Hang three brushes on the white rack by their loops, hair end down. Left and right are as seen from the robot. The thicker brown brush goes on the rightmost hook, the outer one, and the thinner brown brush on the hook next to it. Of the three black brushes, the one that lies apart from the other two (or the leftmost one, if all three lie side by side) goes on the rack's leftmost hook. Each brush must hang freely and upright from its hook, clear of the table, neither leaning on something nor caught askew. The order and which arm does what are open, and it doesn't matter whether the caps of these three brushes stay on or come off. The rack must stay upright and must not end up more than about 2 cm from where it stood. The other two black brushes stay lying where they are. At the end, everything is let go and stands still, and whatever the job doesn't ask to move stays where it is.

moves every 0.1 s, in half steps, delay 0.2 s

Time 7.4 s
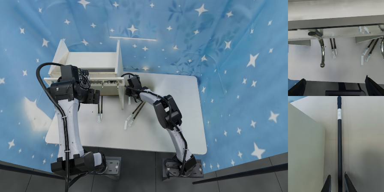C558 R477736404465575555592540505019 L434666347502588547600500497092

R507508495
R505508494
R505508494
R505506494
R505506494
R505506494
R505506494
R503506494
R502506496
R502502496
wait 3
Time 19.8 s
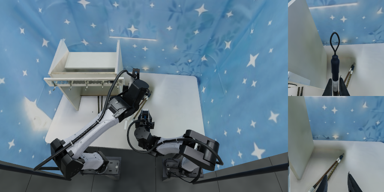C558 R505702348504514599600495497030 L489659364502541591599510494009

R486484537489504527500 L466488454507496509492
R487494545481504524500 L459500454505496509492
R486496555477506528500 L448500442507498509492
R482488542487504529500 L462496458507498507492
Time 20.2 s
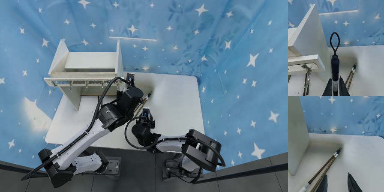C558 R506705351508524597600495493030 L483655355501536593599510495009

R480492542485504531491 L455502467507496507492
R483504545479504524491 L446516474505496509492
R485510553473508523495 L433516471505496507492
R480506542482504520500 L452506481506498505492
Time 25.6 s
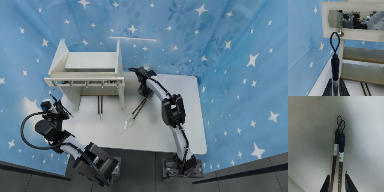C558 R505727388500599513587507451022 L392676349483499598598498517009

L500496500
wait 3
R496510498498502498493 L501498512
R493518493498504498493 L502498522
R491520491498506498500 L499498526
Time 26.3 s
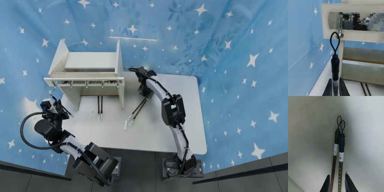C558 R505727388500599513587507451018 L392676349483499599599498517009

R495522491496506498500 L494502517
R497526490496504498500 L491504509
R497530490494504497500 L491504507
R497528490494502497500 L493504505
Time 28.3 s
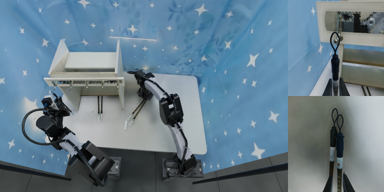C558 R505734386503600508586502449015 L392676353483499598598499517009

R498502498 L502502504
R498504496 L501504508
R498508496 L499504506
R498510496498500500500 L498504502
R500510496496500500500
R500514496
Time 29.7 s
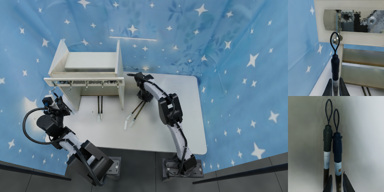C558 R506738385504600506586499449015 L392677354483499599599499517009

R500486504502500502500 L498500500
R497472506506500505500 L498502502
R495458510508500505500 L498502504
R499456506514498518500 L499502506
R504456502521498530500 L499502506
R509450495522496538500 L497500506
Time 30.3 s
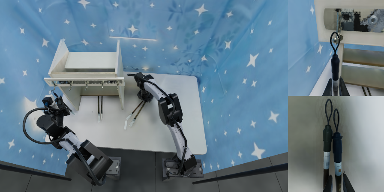C558 R505739386503600508586501449015 L392677354483499599599499517009

R513450487518496542500 L497500506
R513450489520494544500 L497500506
R511448489520492544500 L497500506
R507446487520490544500 L497500506
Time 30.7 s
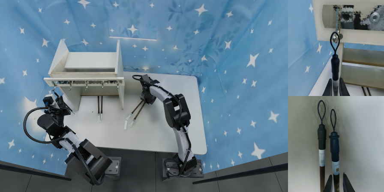C558 R507738384484597520583524450015 L392678355483500599599498517009

R505446488521490546500 L498498504
R497456494517492534500
R490464497508492521500 L498496500
R486470503507492513500
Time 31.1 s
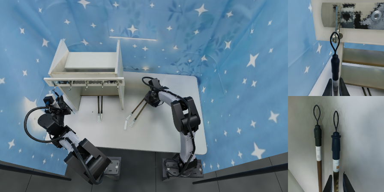C558 R509737383465590528577544454015 L392678356483500599599498517009

R489470505507494509500
R489476507507494507500
R489484507505496507500
R489488507506496505500
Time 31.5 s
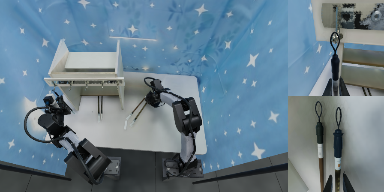C558 R508737383463589528576546454015 L392678356483499599599499517009

R493490505504496504500
R494492503
R494492501
R496492502
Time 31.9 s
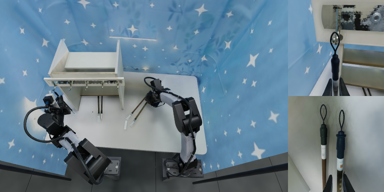C558 R508736384462588530576548455015 L391677356483499599599499517009

R494492501
R496492502
R496492502
R498492502
R498494502
R500494502
R500494504
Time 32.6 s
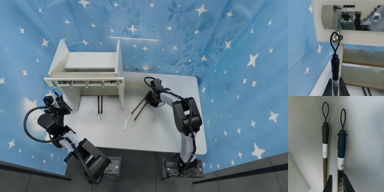C558 R507736384461587529576549456015 L391677356483499599599499517009

R502494504
R500494504
R500494502
R500494502
R500496502
R500496502
R500496502
R504490500 L500502504
R508484497 L499504506
R508470497 L499508508
R507456495 L499510510
R501456510498504498500 L501512512
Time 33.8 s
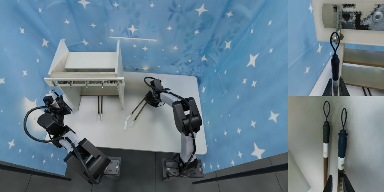C558 R507736383461588528576548457015 L391678356483500599599499517009

R495460528496506498500 L501514512
R490470543494508495500 L501512508
R492496541489510493500 L502510504
R495520534483512488500 L502508502
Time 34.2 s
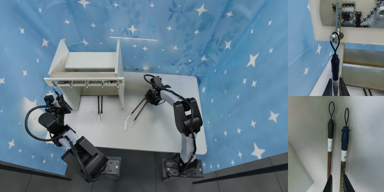C558 R507728385461588526577547456015 L391679358483499599599499517009

R497524532481514488500 L502508502
R497522526489512491500 L502508502
R494522519495510493500 L504508500
R495526508496506496500 L504508500500500500522
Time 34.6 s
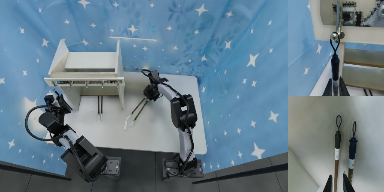C558 R506730390466592520576539449015 L391679358483499599599499517009

R493528505496504496500 L502508500500500500522
R494524501496504496500 L506512481498500498515
R494518503 L508514463
R494514503 L509508467
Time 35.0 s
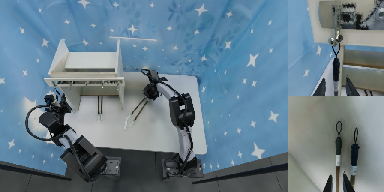C558 R506733391467593519576538447015 L391679358483499598598499517029

R495512506 L510500465
R495512506 L512504465
R495512506 L512506461
R496510504 L513504467
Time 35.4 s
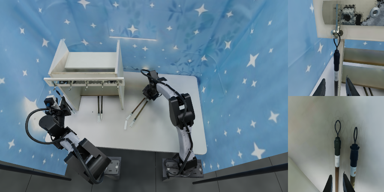C558 R506733391468593519576538447015 L392679353481499598598499519029

R498504502 L513506471
L511508475
L511508475
L511508475
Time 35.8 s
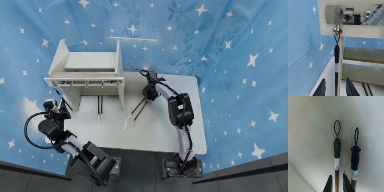C558 R505735391469593519576536446015 L392679349482498598598500518029

L510508477
L508508483
L507508489
L507508491
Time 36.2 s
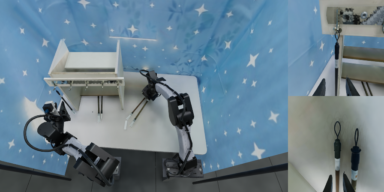C558 R505734391469593519576536445015 L393678347482498598598500518029

L505508492
L505508492
L505508492
L505506492
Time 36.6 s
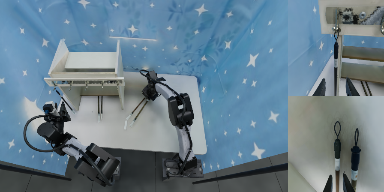C558 R505734391469593519576536445015 L393679346482498598598499518029

L502502496
hold
hold
hold
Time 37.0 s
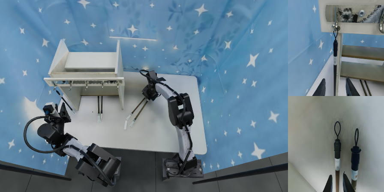C558 R505734391469593519576536445015 L394679346483499599599499517029

hold
R496506502
R494512501
R494514499
R494518497
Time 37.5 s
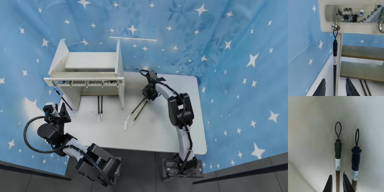C558 R505734392469593520576537446015 L394679346483499599599499517029

R496520498
R498522498
R498522498
R500518496
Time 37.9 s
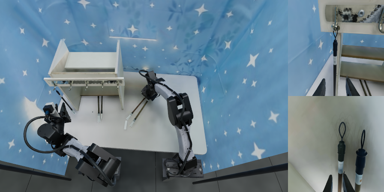C558 R504736392468593520576537446015 L394679346483499599599499517029

R500518496
R501518494
R501518494
R503518494
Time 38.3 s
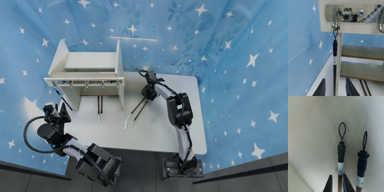C558 R503736393468592521575538446015 L394679346483499599599499517029

R503518494
R501518494
R503516494
R501516494
R503516494
R503516494
R503516492
R503516492
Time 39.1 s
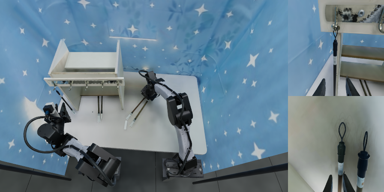C558 R503736393468592521575538446015 L394679346483499599599499517029

R503514492
R503516492
R503516492
R502504498
R500492502498500500500
R500490498500500500500
R503488494502500500500
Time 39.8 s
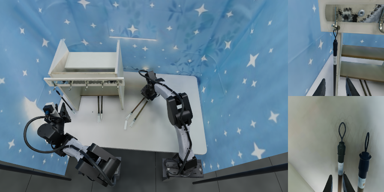C558 R503736394468592521575538446015 L394679346483499599599499517029

R503490492
R503490492
R505490490
R505490490
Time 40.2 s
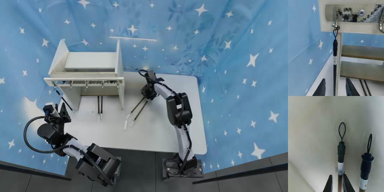C558 R503736394468592521575539446015 L394679346483499599599499517029

R505490490
R505490490
R505490490
R503488494
R500478504
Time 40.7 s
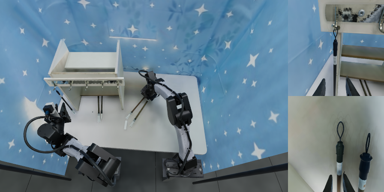C558 R503738392468593520575537446015 L394679346483499599599499517029

R500478504
R500478504
R497480506
R497484506
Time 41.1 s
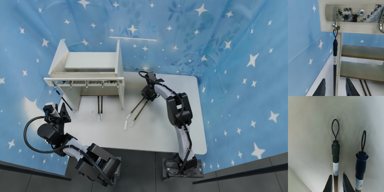C558 R503737392469593520575537446015 L394679346483499599599499517029

R500490504
R500494504
R500496504
R500498504
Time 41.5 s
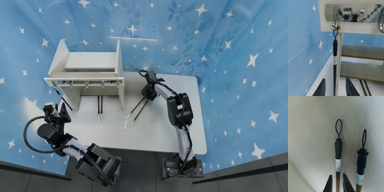C558 R503735392468592521575538446015 L394679346483499599599499517029

hold
R500498504
R500498504
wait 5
R495496506504500502500
R493494509508500503500
R493496507506500503500
R496498502
R496506498
R496512496500500500500
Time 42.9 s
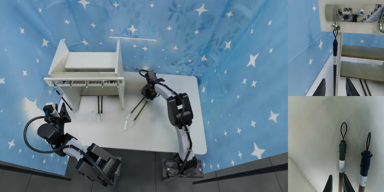C558 R503735394467592523575540447015 L394679346483499599599499517029

R498514496
R499522492496498498500
R499528490494498497500
R499530488494498497500
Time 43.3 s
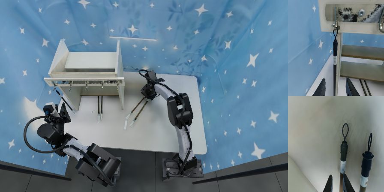C558 R503735394467591524575541447015 L394679346483499599599499517029

R501530488494500497500
R501530488494500497500
R499530488494500497500
R499530488494498497500
R499530488494498497500
R501530488494500497500
R503530490494500497500
R503526492494500497500
R503520494
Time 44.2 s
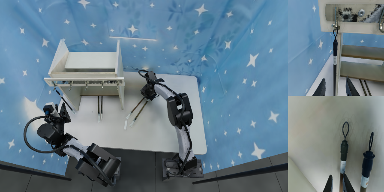C558 R502736393467592523575540447015 L394679346483499599599499517029

R502518496
R503516494
R502516496
R502516496
R502516496
R502514496
R502514496
R502514496
R502514496
R502514496
R502514496
R502514496
R500502500
R500488502498500500500
R500486500
R500486498502500502500
R500486500504500502511
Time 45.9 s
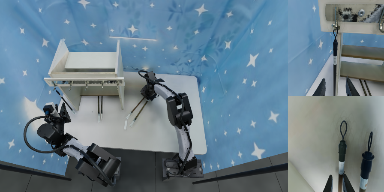C558 R502736393468592523575540447015 L394679346483499599599499517029

R500488496502500500511
R503490494500500500506
R507492493
R507492493
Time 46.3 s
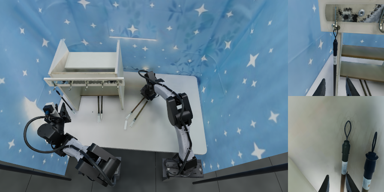C558 R502736394466591524575541448025 L394679346483499599599499517029

R507490493
R507498493
R505502492498500498500
R502494500
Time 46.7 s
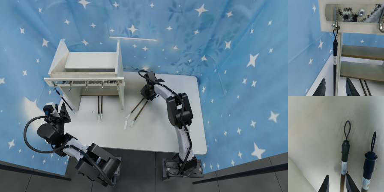C558 R503737393467592522575539447025 L394679346483499599599499517029

R500496504500500500500
R500502502
hold
hold
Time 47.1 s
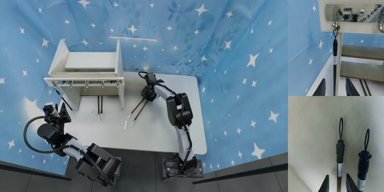C558 R503737392468592522575539447025 L394679346483499599599499517029

hold
hold
hold
hold
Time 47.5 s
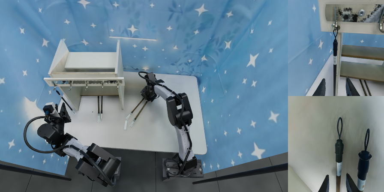C558 R503737392468592522575539447025 L394679346483499599599499517029

hold
R500492504
R500482504504500500500
R497468510508500503500
R497456512510500503500
R483458490502500496500
R467458470497502488500
R452458457494502483500
R440458456494502483500
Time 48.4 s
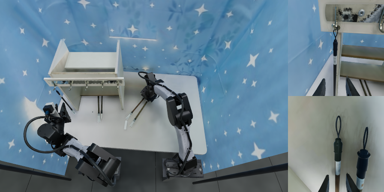C558 R502738389472594518577533446025 L394679346483499599599499517029

R445458470497504486500
R453460487501506488500
R464466496503508492500
R475468507504508496500
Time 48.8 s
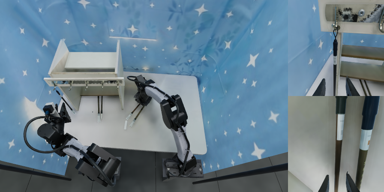C558 R494736377485599507581517444025 L394679346483499599599499517029

R482468516508506501500
R488468523510504505500
R488478521508502505500
R488486519506502505500
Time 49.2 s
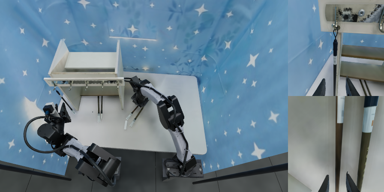C558 R493736376488599506581513443025 L394679346483499599599499517029

R488490517506502505500
R488484519506502505500
R488482517506502505500
R488486517506502505500
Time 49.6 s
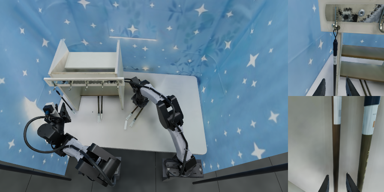C558 R493739376489599505581512442025 L394679346483499599599499517029

R488492517506502503500
R490498515
R491498513504500502500
R493498513
R493498513
R491498513
R491498513
R493498513
R493498511
R493498509
R495498508
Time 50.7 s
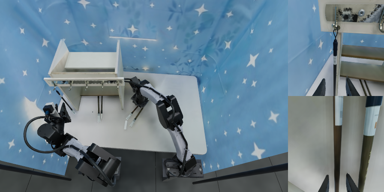C558 R493739376489599505581512442025 L394679346483499599599499517029

R498500504
hold
hold
R498500502500502500475
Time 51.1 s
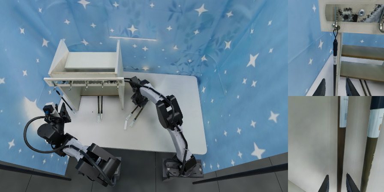C558 R492739377489599506581513442025 L394679346483499599599499517029

R498500502500500500475
R498498500500500500492
R500498498500500500492
R500498498500500500492
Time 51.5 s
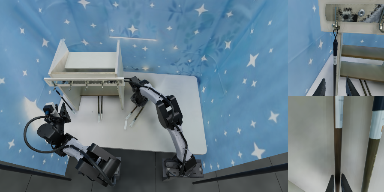C558 R492739377489599506581513442010 L394679346483499599599499517029

R500490500
R498484502502500502492
R498470504506500505492
R495456506508500505492
R496440502515492508492
R498422500523484510492
R501404490533474511492
R504390482539466512492
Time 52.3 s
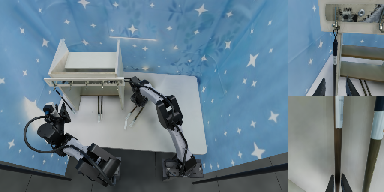C558 R492738378487599509581516444010 L394679346483499599599499517029

R506388477543460510492
R509394473543458508492
R511408469544458504492
R511416467544460504492
